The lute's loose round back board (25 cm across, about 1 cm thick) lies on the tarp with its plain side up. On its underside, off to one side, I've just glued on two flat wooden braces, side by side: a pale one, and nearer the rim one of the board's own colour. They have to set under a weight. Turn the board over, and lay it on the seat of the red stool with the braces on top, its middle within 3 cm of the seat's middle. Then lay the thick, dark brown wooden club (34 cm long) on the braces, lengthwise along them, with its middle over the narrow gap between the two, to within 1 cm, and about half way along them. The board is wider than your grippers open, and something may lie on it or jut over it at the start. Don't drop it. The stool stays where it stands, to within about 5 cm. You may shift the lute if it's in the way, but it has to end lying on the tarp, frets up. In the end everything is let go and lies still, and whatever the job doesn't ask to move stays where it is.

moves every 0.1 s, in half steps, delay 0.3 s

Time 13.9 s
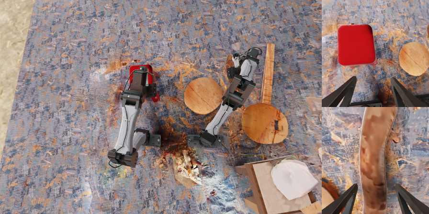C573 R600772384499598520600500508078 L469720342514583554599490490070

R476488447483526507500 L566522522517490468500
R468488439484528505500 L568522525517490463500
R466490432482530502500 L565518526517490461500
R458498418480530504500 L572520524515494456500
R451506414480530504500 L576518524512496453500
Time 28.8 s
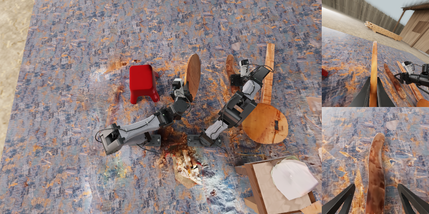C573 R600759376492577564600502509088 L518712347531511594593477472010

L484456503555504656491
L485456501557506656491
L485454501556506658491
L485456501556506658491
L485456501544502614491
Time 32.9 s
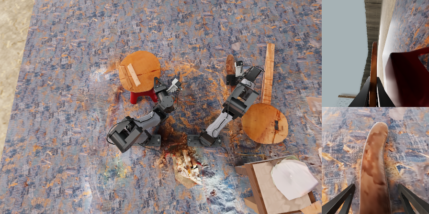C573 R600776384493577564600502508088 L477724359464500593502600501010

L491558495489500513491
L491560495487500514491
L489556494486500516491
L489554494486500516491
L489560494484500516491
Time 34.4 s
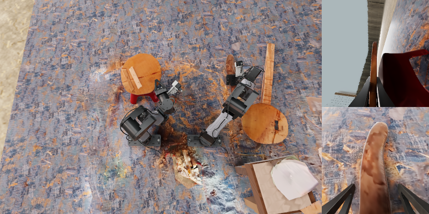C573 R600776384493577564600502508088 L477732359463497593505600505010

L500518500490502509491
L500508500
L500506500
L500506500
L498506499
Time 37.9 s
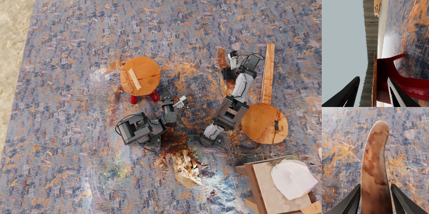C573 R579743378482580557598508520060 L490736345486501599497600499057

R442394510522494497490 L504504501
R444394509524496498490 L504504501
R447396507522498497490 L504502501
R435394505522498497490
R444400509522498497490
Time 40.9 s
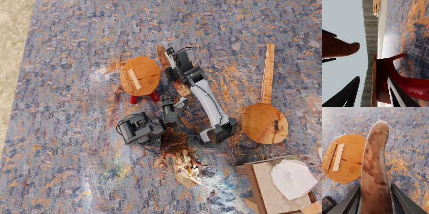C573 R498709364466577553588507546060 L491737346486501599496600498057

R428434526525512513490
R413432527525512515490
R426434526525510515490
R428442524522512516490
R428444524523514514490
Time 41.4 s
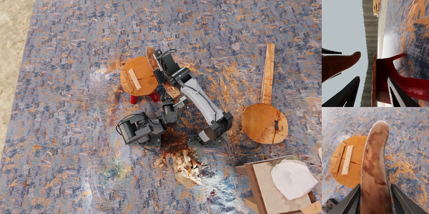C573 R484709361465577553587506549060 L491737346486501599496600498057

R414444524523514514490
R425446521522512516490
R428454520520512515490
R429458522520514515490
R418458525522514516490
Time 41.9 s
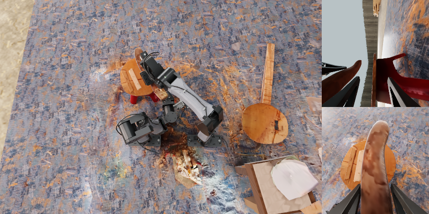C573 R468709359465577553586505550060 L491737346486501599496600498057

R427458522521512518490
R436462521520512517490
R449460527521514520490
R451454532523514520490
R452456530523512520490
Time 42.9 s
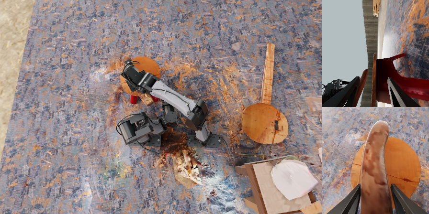C573 R451719355468579552587502549060 L491737346486501599496600498057

R457444534524510523490
R459440533523510525490
R463436534523510525490
R467434535523510525490
R471432537524510523490
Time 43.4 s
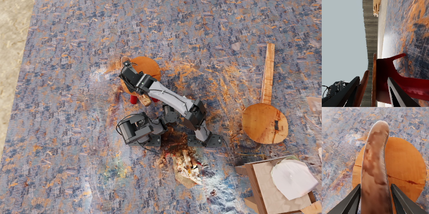C573 R448721355469579553587502549060 L491737346486501599496600498057

R471434535524510523490
R471434535524510523490
R473440531520508522490
R477452524515506518490
R483468518511504512490
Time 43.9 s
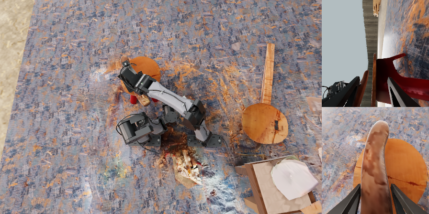C573 R447720356468577555588502548060 L491737346486501599496600498057

R488486511506502508490
R492498504
R496502501
R498504499
R499506497
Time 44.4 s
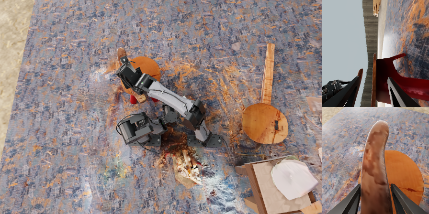C573 R444713360464569562589506545060 L491737346486501599496600498057

R501506498
R501506498
R501506496
R501506496
R501506496
R501506498
R501506498
R501506498
R501506498
R501504498
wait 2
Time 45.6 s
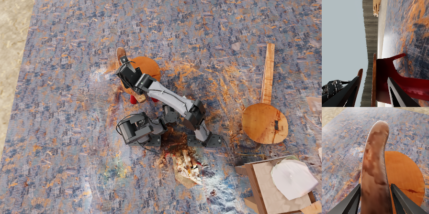C573 R444713360464569563589506545060 L491737346486501599496600498057

hold
R488518504497502495490
R477536511492504491490
R472548514492504487490
R477550511489506484490
R492542504489506484490
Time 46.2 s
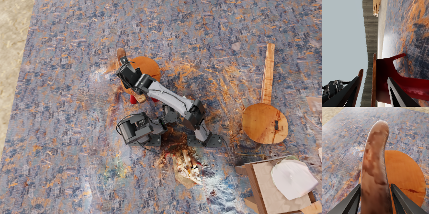C573 R443714360464570562589506545060 L491737346486501599496600498057

R500530500492508487490
R510516497495506490490
R512514496496506492490
R511512498498504493490
R511514499500504494490
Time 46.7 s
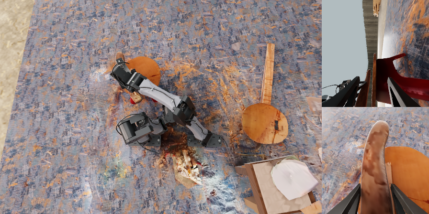C573 R437725363470576558590503543060 L491737346486501599496600498057

R511520499500504494490
R511526499500504494490
R509520499501504496490
R506512502
R508510501
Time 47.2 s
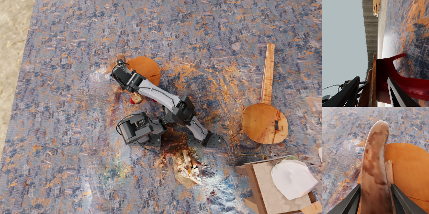C573 R437728362472577557590502543060 L491737346486501599496600498057

R513510498500504494490
R516510497498502493490
R516510497498502493490
R516510497498502493490
R516510497498502493490
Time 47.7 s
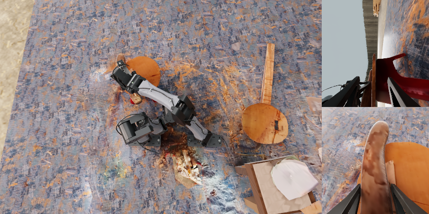C573 R436730363471576558591503542060 L491737346486501599496600498057

R516510497498502493490
R516510497498502493490
R514510496498502493490
R514510496498502493490
R514510496498502493490
R514510496498502493490
R514510496498502493490
R512510496498502493490
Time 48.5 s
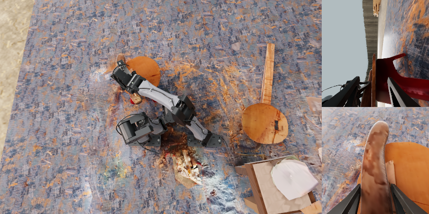C573 R436730363470576558591503542060 L491737346486501599496600498057

R512510496498500493490
R512508496498500493490
R510508495498500493490
R508506496498500493490
R507506498498500493490
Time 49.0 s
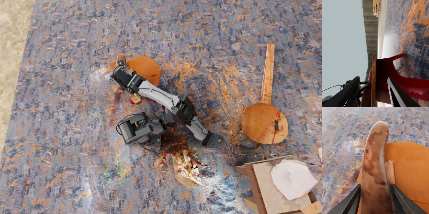C573 R437730363471576559591503541060 L491737346486501599496600498057

R507490498
R505474497
R506472500
R502474507
R489482513504498508490
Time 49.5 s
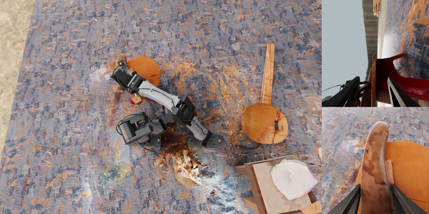C573 R438730362473577558591501540060 L491737346486501599496600498057

R481484513505496510490
R480490510505496510490
R482496511505496510490
R480496510505496510490
R480496510504496512490
R480502510503496510490
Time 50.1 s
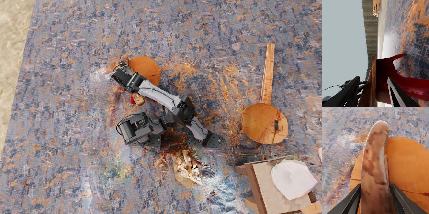C573 R441730361478579557591497541060 L491737346486501599496600498057

R480502510503496510490
R480506510501496509490
R480508510501496509490
R480508510501496509490
R480508510502496507490
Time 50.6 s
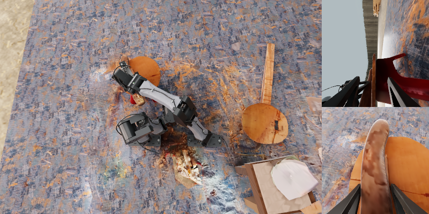C573 R441730361477579557591498540060 L491737346486501599496600498057

R480508510502496507490
R480508510502496507490
R480506510502496507490
R480506510500496506490
R480506510500498506490
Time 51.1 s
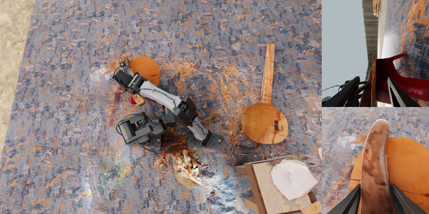C573 R441730361476578558591498541060 L491737346486501599496600498057

R480506510500498506490
R480506510500498506490
R480506510500498506490
R482506509500498506490
R483506507
R485506506
R488506504
R490506503
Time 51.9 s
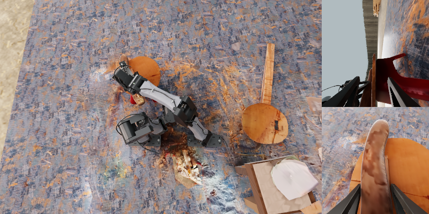C573 R441730361475577558591499541060 L491737346486501599496600498057

R490506503
R491506501
R494506500
R494506500
R494490500
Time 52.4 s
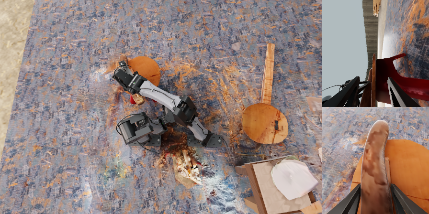C573 R440730362474577558591500541060 L491737346486501599496600498057

R494474500
R492472497
R494470492
R499474489
R502478488
R502484488
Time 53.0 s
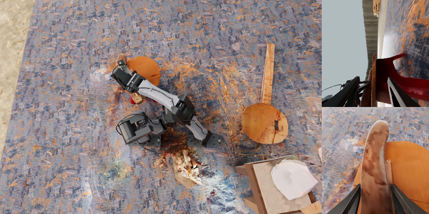C573 R438730363474577558591500542060 L491737346486501599496600498057

R502490488
R502490488
R502496488
R504502487
R505502485
R504504487
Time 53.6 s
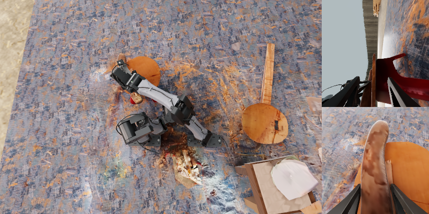C573 R437730364474577558591500542060 L491737346486501599496600498057

R504508487
R504508487
R505506485
R505506485
R504506487
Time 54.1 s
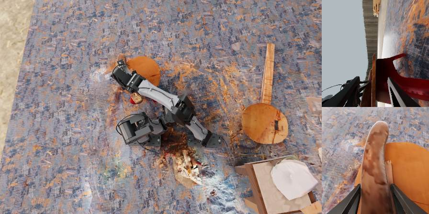C573 R437730364473576559591501542060 L491737346486501599496600498057

R505508485
R504508487
R505506485
R505506485
R506498487
R508490488
R512488489
R516490491
R516492491
R514496490
R514498490
R514500490
R514500490
R514500490
R514500490
R514500490
R514500490
R514500490
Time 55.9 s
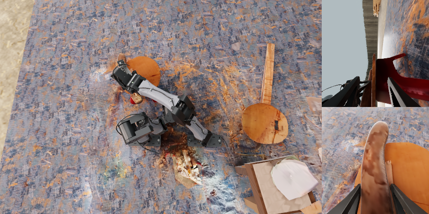C573 R437730364472576559591501542060 L491737346486501599496600498057

R514500490
R514500490
R516484491
R516468491
R517454493
R517442493
R517442493
R517444493
R515448492
R511448493504500506490
R510448495504500506490
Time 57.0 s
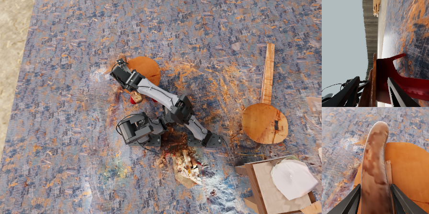C573 R438729364474579556591500542060 L491737346486501599496600498057

R508450496504500506490
R505452497506500506490
R500460500506500508490
R500468500506502506490
R500470500506502506490
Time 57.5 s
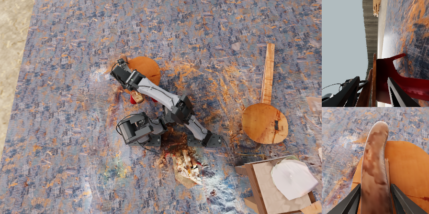C573 R439728363476580555591498542060 L491737346486501599496600498057

R500470500506502506490
R500472500504502506490
R500478500504502506490
R500488500
hold
R499508502
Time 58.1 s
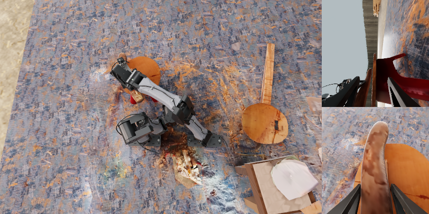C573 R439724363474578556591500542060 L491737346486501599496600498057

R499514504
R499514504
R499514504
R497512501
R497510501
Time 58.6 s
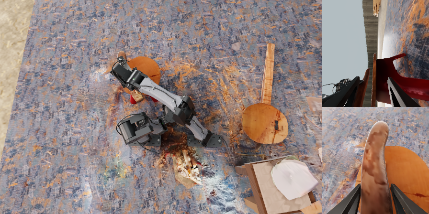C573 R440722363473577558591501542060 L491737346486501599496600498057

R495506503
R497504503
R497504501
R497504501
R497504501
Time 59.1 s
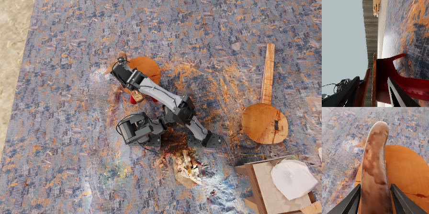C573 R440723363474577557591500542060 L491737346486501599496600498057

R500504500
R500504500
R498516499
R498526499
R498526499
R498520499
R497508501
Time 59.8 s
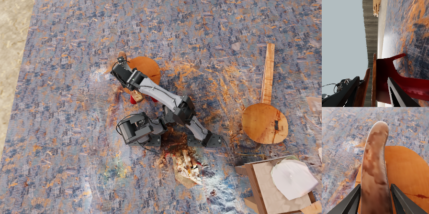C573 R440724363473577558591500541060 L491737346486501599496600498057

R497504501
R500504500
R501498498
R503500497
R506502494
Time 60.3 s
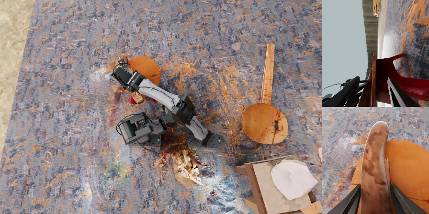C573 R439730363475578557591499541060 L491737346486501599496600498057

R508504494
R506506494
R506504494
R506504494
R508504494
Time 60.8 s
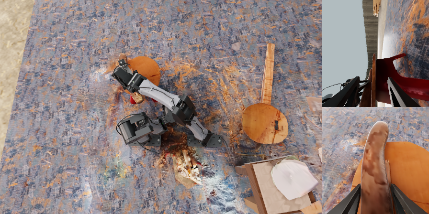C573 R439730364473577558591501541060 L491737346486501599496600498057

R506506494
R507504492
R507504492
R506504494
R506504494
R506504494
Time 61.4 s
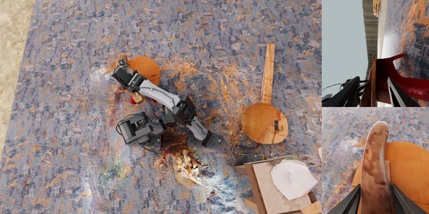C573 R439730364473576559591501541060 L491737346486501599496600498057

R506504494
R506504494
R506504496
R506504496
R503504497
R501504496
R501504496
R501504498
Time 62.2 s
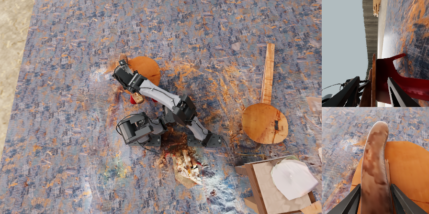C573 R439730364473577558591501541060 L491737346486501599496600498057

R501504498
R499504497
R499504497
R501504498
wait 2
R499504497
hold
R500504500498498499529
R500504500498498499529
R498504499500498500525
R496502501
R495500503
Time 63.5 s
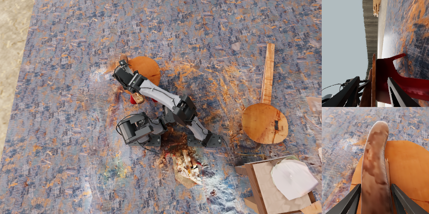C573 R440730363474577558591500541075 L491737346486501599496600498057

R494496504
R494496504
R496490501
R499486497
R507456479
R519428462
R527402446
R529386438
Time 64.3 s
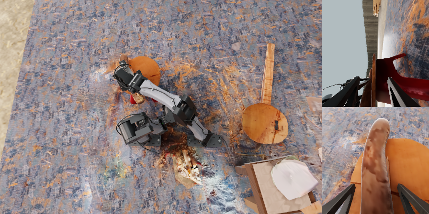C573 R440730362474578557591500542088 L491737346486501599496600498057

R525416458
R527460477499508496500
R523500493497510490500
R516512501497510490500
R509508503500508494500
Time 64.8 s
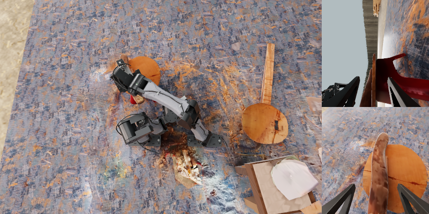C573 R442713354468575557589503545088 L491737346486501599496600498057

R506506506501508496500
R503510505501508496500
R499510504501506496500
R497510503
R495514503
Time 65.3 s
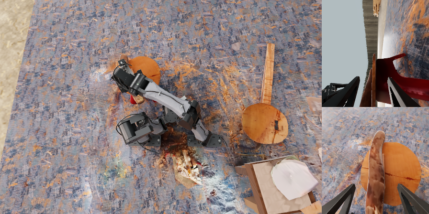C573 R445712353471577557590502543088 L491737346486501599496600498057

R496516501
R497510501
hold
hold
hold
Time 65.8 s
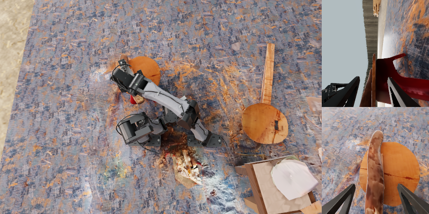C573 R445713353474577559591500541088 L491737346486501599496600498057

hold
hold
hold
hold
hold
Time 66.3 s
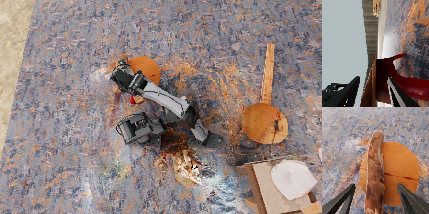C573 R445713353474577559591500541088 L491737346486501599496600498057

hold
hold
hold
hold
hold
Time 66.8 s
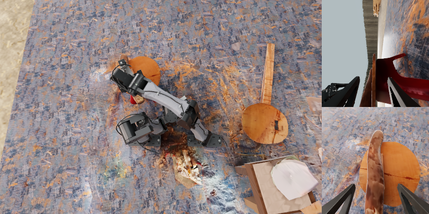C573 R445713353474577559591500541088 L491737346486501599496600498057

done
